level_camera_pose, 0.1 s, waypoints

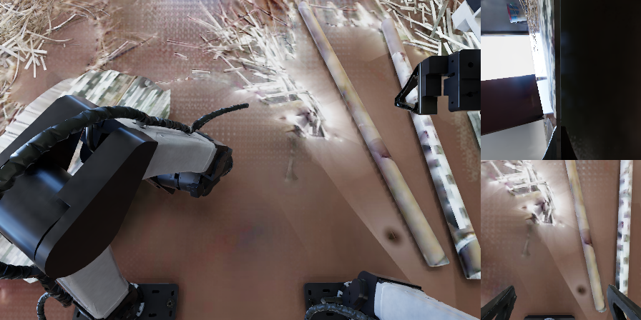R 281 258 220, 0 90 44, 100 0 1, 93. L -233 490 218, -89 32 32, 30 95 -11, 2. Camera 564, 1 90 43, 100 -1 0
R570564305500590544600500501093 L442623305411532532530595489002

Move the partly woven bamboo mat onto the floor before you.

L442614305410530533528595489000
